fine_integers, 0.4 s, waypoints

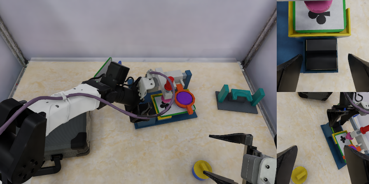R 165 -181 260, 38 89 -26, 84 -21 51, 82. L 402 -36 99, 14 -80 -59, -98 -20 3, 82. Camera 8 5 719, 61 -2 -79, -1 -100 2
16527,-18134,26027,-14545,-16977,-16360,8168,40207,-3624,9894,18420,-14849,9115,8220

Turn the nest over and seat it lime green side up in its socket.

16507,-18147,26010,-14559,-16983,-16353,8216,40927,-3387,8424,18547,-14895,9457,8238
